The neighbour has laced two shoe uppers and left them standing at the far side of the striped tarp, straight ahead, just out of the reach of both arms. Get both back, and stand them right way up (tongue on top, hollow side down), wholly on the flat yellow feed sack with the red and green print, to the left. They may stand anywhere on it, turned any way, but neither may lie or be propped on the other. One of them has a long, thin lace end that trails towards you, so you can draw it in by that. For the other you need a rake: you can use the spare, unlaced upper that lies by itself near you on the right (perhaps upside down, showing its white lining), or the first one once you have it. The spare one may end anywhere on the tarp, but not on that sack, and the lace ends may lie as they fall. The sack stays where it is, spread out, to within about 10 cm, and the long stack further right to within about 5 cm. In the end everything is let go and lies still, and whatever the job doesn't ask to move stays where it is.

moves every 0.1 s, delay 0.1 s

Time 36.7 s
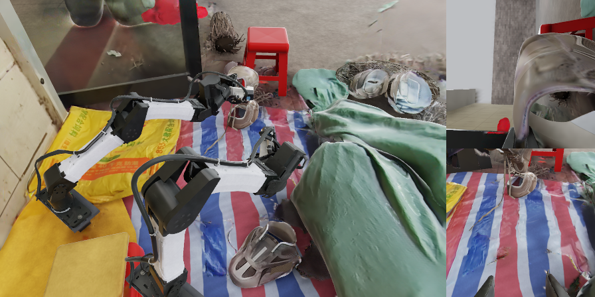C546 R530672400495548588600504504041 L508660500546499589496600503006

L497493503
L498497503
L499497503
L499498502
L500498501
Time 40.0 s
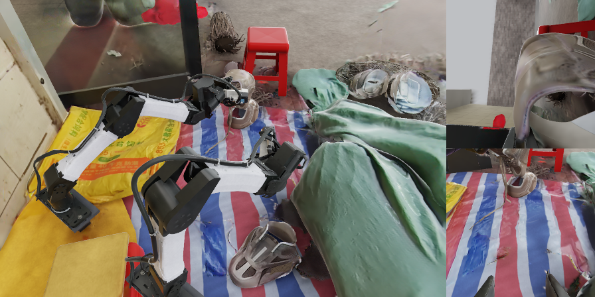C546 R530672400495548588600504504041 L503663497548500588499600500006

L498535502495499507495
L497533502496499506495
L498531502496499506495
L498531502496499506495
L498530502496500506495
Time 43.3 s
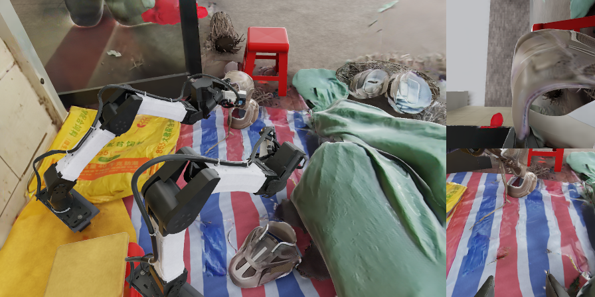C546 R530672400495548588600504504041 L502664496548505588495600497006

L505466515504505498495
L504470524506506495495
L504476530507507494495
L505474531508508493495
L506471527509509493495
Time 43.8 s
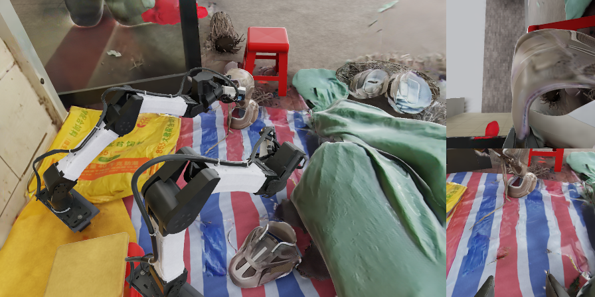C546 R530672400495548588600504504041 L502666505552508585492600496006

L508469523510510492495
L509466513510509493495
L510466505509507493495
L509465498508505494495
L509467496508503494495
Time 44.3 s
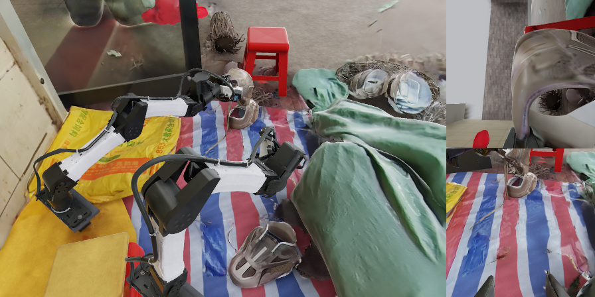C546 R530672400495548588600504504041 L502673516557505582494600498006

L508467495507503494495
L508468495507503494495
L507466494506503495495
L507466494506503495495
L507465493506503495495
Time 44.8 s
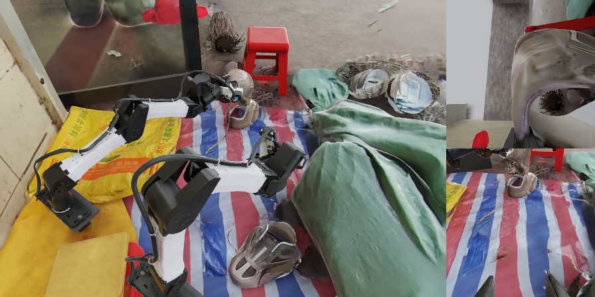C546 R530672400495548588600504504041 L503674517557503582495600499006

L507465493506503495495
L507466494506503495495
L507466494506503495495
L507466494506503495495
L505467495505502495495
L502471497505501495495
L500478498504500497495
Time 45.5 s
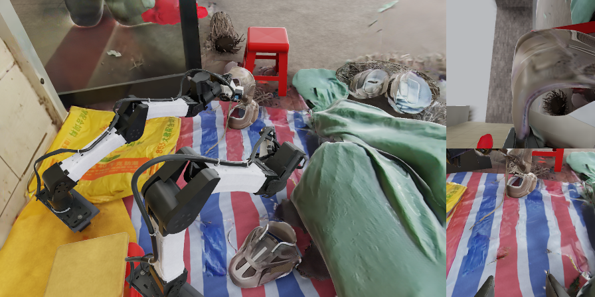C546 R530672400495548588600504504041 L504670516559500581497600502006

L500483499502499498495
L500486499
L500487499
L499492499
L500493499
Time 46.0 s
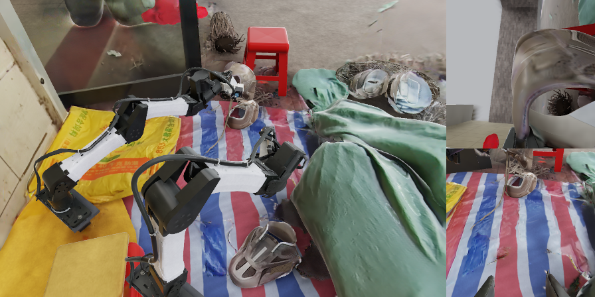C546 R530672400495548588600504504041 L504667516559497580499600504006

L500493499
L500493499
L500492499
L500492499
L500492499
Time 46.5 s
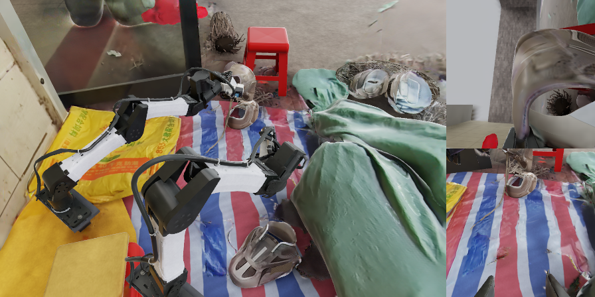C546 R530672400495548588600504504041 L504668516559498581498600504006

L499492499
L499492500
L499493500
L499498500
L500502500
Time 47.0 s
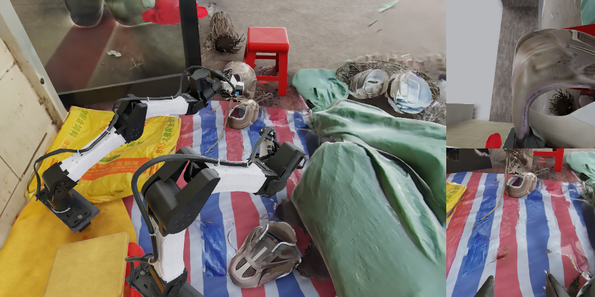C546 R530672400495548588600504504041 L504665516559497581499600505006

L500505500
L500505500
L500505500
L500506499
L500508499
L500511496500499500495
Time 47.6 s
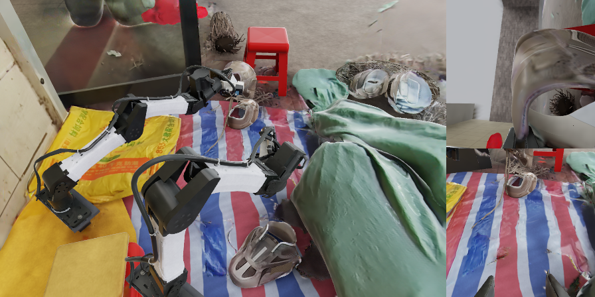C546 R530672400495548588600504504041 L504665516559497581499600505006

L500512493
L500509487498497502495
L500503482497496503495
L499493480497495502495
L499486481498494501495
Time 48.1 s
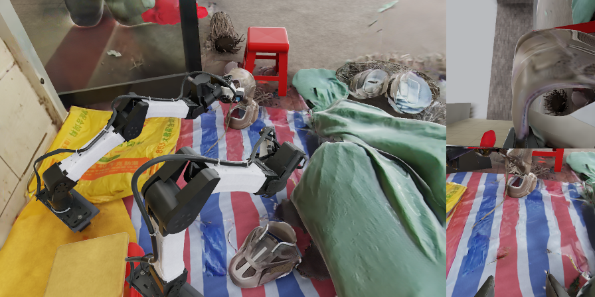C546 R530672400495548588600504504041 L504669511557501582496600502006

L496489480497494501495
L493496479496494502495
L489502477495495503495
L488502475495496502495
L487500474495496501495
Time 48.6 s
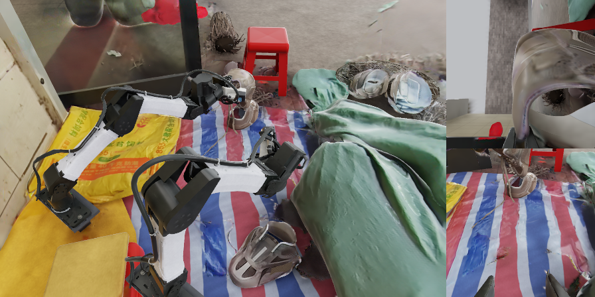C546 R530672400495548588600504504041 L503664501552506585492600498006

L487501472495496501495
L488504472495496501495
L488507472494496502495
L488508472494496502495
L487505473494496501495
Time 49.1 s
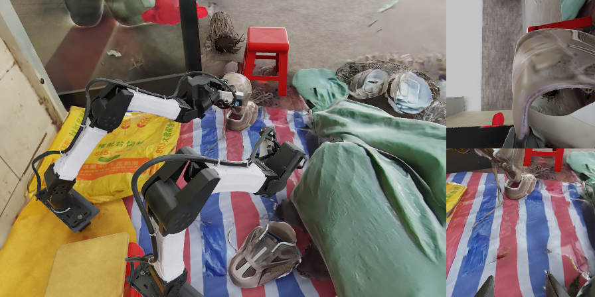C546 R530672400495548588600504504041 L498661488549511586490599493006

L486503473495496501495
L486503473495496501495
L486505473494496502495
L487506473494496502495
L487506473494496501495
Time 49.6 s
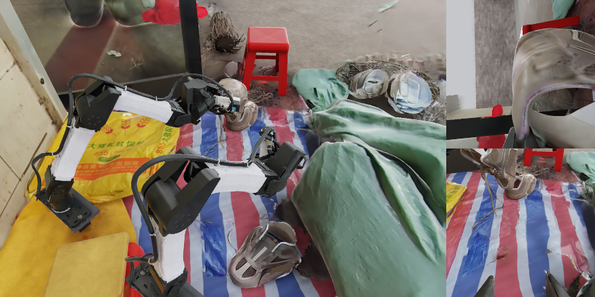C546 R530672400495548588600504504041 L494659475546516587487598488006

L487506474494496501495
L488507478495496501495
L489507482495496501495
L491510489496496501495
L492511493497496501495
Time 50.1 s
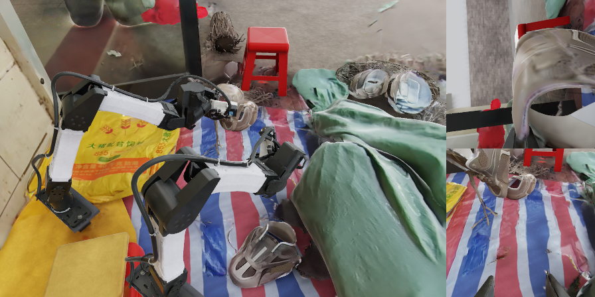C546 R530672400495548588600504504041 L490656465544521587486598483006

L494513497497497501495
L496514499497498502495
L497513500498499502495
L498512500
L498512500
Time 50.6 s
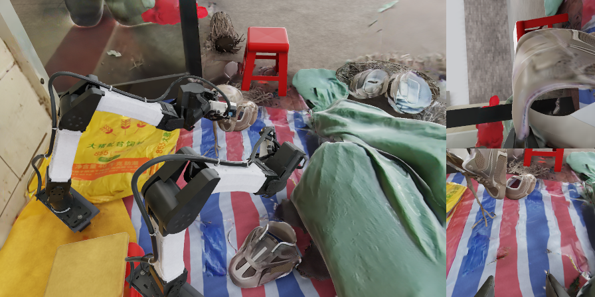C546 R530672400495548588600504504041 L489656463542522588486597482006

L498511500
L498510500
L499508500
L500506500
L500504501
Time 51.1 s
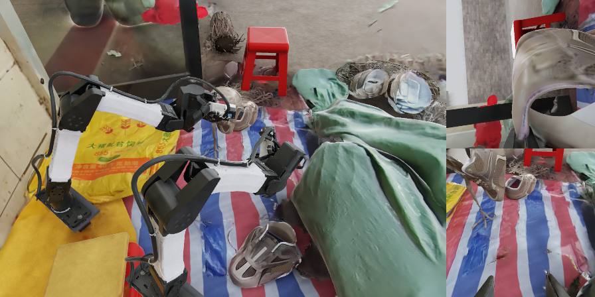C546 R530672400495548588600504504041 L488658463542523588485597481006

L500504500
L501504500
L501504500
L501503500
L501503500
L501503500
L501503500
L501503500
L501503500
L501503500
L501503500
L500503500
L501503500
L501503500
L501503500
L502500507500500500495
L503496513501501499495
L506487529504503497495
L510475543507505495495
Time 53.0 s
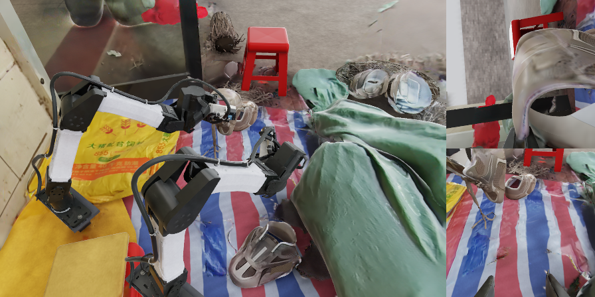C546 R530672400495548588600504504041 L489660463541524588485597481006

L511467558510506494495
L512467561511507494495
L515477557510508495495
L517486552510510496495
L518494549510510496495
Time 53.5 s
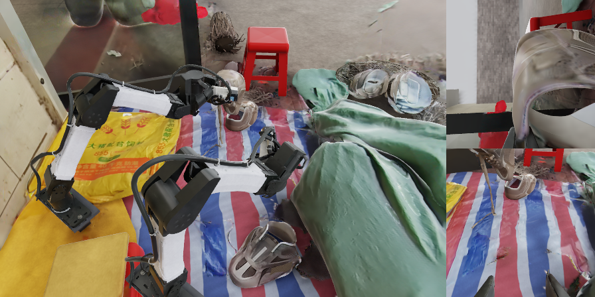C546 R530672400495548588600504504041 L493654486545512588492599490006

L517497549510510496495
L515499549510509496495
L514498549511509496495
L512499543510509495495
L510502537509508496495
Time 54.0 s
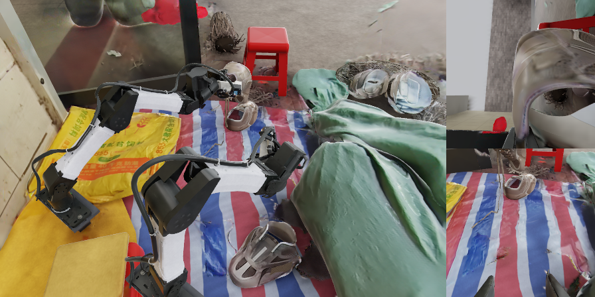C546 R530672400495548588600504504041 L499660506552502585497600499006

L507506527507506497495
L506510519506505499495
L504514514505504499495
L502515512505503499495
L498513511504502500495
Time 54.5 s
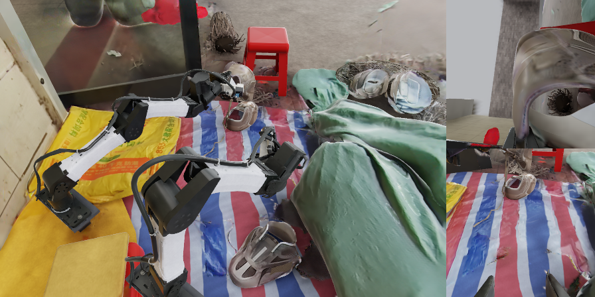C546 R530672400495548588600504504041 L504668515557496582501600504006

L495508510504501499495
L494501509505501498495
L494498508505501498495
L495498507504501499495
L495497507504501499495
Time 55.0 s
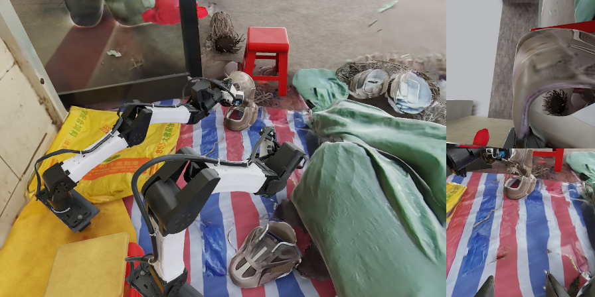C546 R530672400495548588600504504041 L504676516557496582500600504006

L495496506503501500495
L495495505
L495493501502500501495
L494492498501499501495
L494489494499498503495
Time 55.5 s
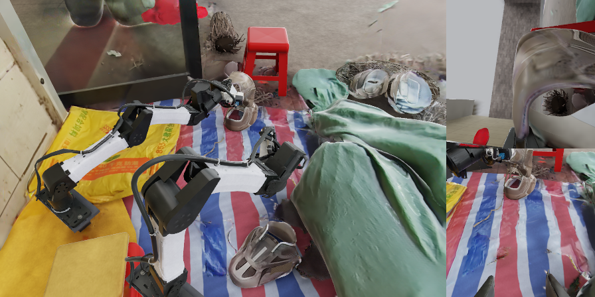C546 R530672400495548588600504504041 L504677515557495582502600505006

L493486492497497504495
L494485488497496504495
L496485485497496504495
L497485484497496504495
L498485484496497504495
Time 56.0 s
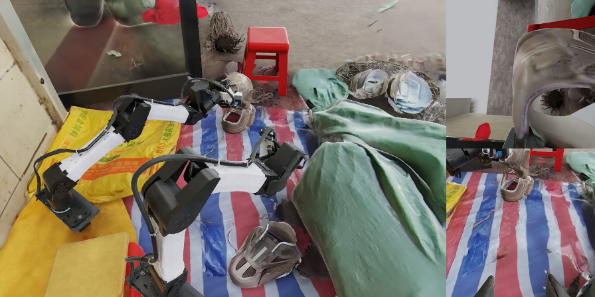C546 R530672400495548588600504504041 L501675511554500584498600502006

L498485484496497503495
L497484484496497503495
L498486487497498502495
L498487490
L498489494
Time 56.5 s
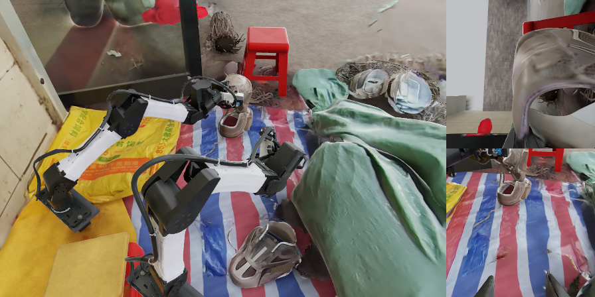C546 R530672400495548588600504504041 L501673506550506586494600497006

L498489496
L499489497
L499489496
L500490497
L500491498
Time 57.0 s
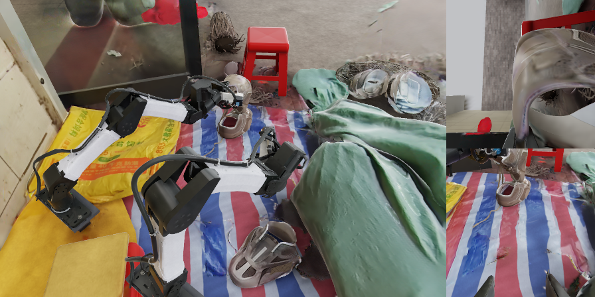C546 R530672400495548588600504504041 L500673505550507586493600496006

L500491499
L500492499
L501492500
L501493500
L501493500
L501493500
L501493500
L501493500
L501493500
L500493500
L500494500
L500495500
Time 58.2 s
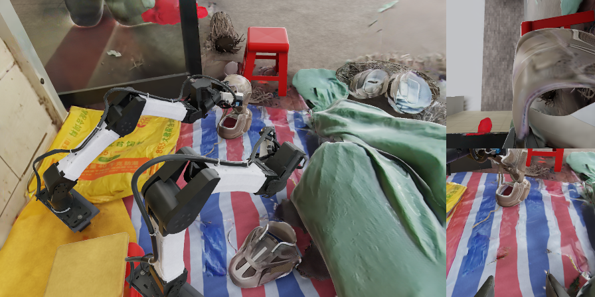C546 R530672400495548588600504504041 L500672504550508586492600495006

L500495501
L499497502
L499497502
L499497502
L499497501
L500497501
L499497501
L499497499
L498497497
L496497491499499500495
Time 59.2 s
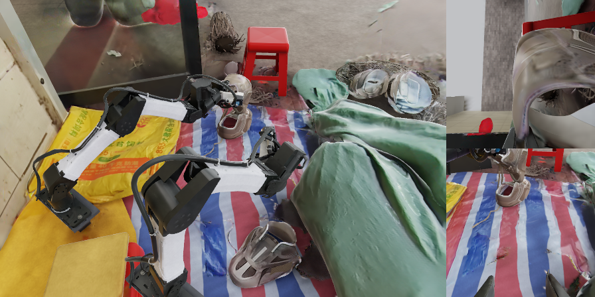C546 R530672400495548588600504504041 L500671504550507586493600496006

L494500485
L492505476497498502495
L490510471496497503495
L489513468495497504495
L487513468496496504495
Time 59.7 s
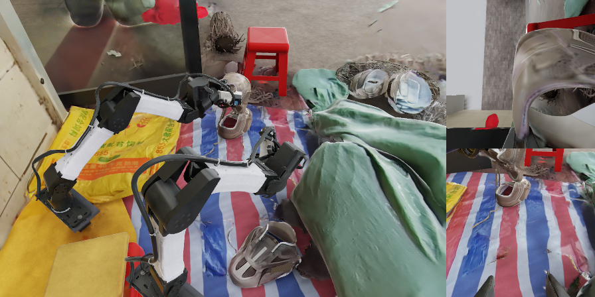C546 R530672400495548588600504504041 L498666497550508586493600495006

L485513469496496504495
L485515469495496504495
L486518468494496505495
L486519468494496505495
L485520468495496505495
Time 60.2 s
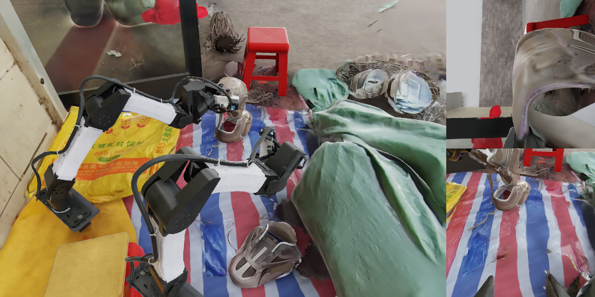C546 R530672400495548588600504504041 L494663484547510587493599492006

L484521468495496505495
L484522470495495505495
L485522472495495506495
L487523479495496506495
L489525485495496506495
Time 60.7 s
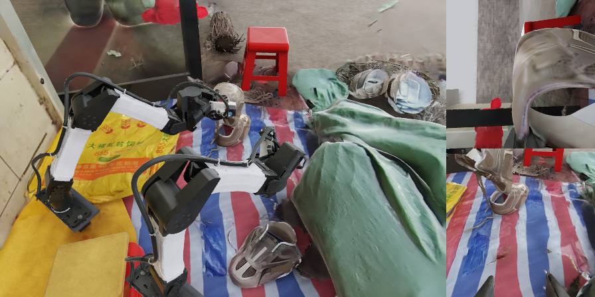C546 R530672400495548588600504504041 L490661471545513588493599489006

L491520493496497506495
L493514497497498506495
L494499501497498506495
L496484504497498506495
L485470522497496506495
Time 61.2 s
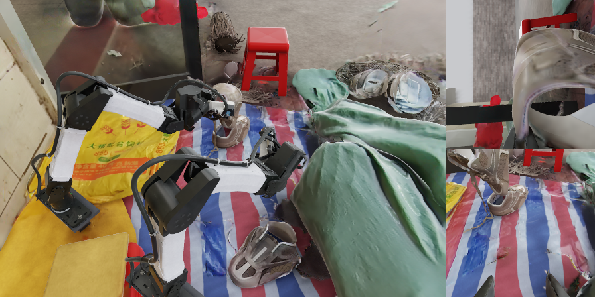C546 R530672400495548588600504504041 L488659469543518588489598486006

L474457540498495503495
L458459555498493503495
L447468564497491504495
L443485561495492506495
L443498556493494508495
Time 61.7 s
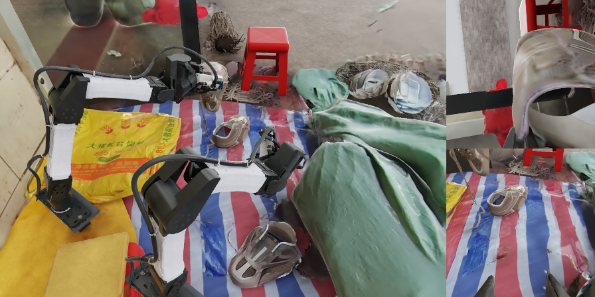C546 R530672400495548588600504504041 L473642485533524591485597479006

L441506551491495509495
L439506548491495509495
L436506543490494508495
L434507540489494507495
R499501505499500500500 L431511535488494507495
